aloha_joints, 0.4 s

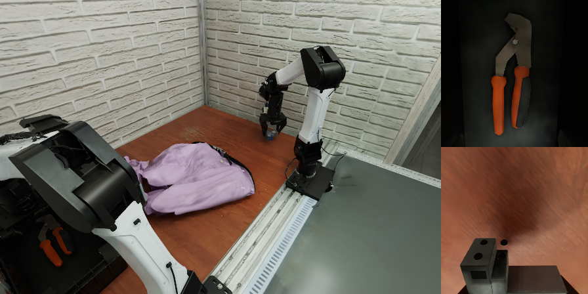R joints -30 90 55 -55 -1 12, 219 -433 55, -1 1 -100, -67 -74 0, 60. L joints 18 112 95 -55 7 14, 429 415 128, 32 -4 -95, 3 -100 5, 79. Camera -159 406 606, 51 -63 -58, -78 -63 0
[0.309, 1.951, 1.656, -0.968, 0.130, 0.245, 0.86, -0.532, 1.568, 0.954, -0.960, -0.009, 0.201, 0.66]

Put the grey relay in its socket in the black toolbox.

[0.339, 1.715, 1.845, -1.257, 0.147, 0.271, 0.88, -0.414, 1.468, 1.086, -0.979, -0.207, 0.160, 0.21]
